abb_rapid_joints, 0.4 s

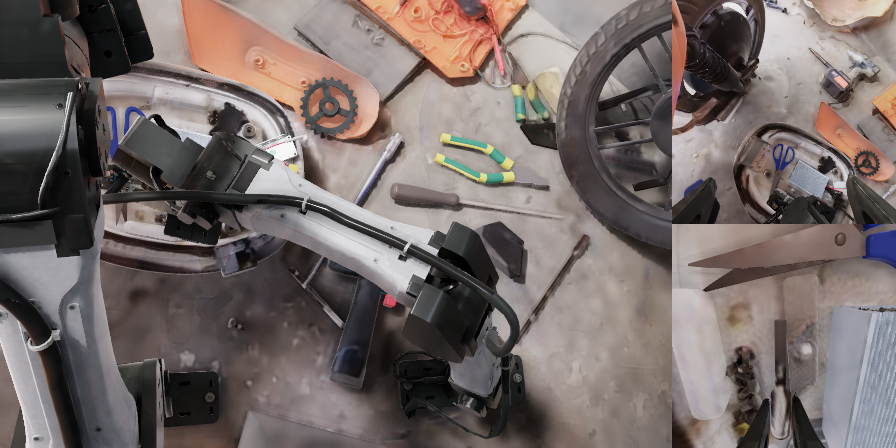R joints 59 125 109 -64 4 -19, 249 164 86, 15 12 -98, 97 -22 12, 14. L joints 4 89 134 -90 -6 -12, 318 272 425, 69 17 -70, 30 -95 7, 91. Camera 48 154 884, 21 -22 -95, -5 -98 21
T_ROB_R: MoveAbsJ [58.9,125.2,109.0,-63.9,4.3,-19.1], vmax, fine, tool0;
T_ROB_R: g_MoveTo 14.2;
T_ROB_L: MoveAbsJ [4.2,89.4,133.8,-89.8,-5.8,-12.2], vmax, fine, tool0;
T_ROB_L: g_MoveTo 91.3;

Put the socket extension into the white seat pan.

T_ROB_R: MoveAbsJ [58.8,125.4,109.1,-64.0,4.2,-19.1], vmax, fine, tool0;
T_ROB_R: g_MoveTo 27.0;
T_ROB_L: g_MoveTo 91.8;
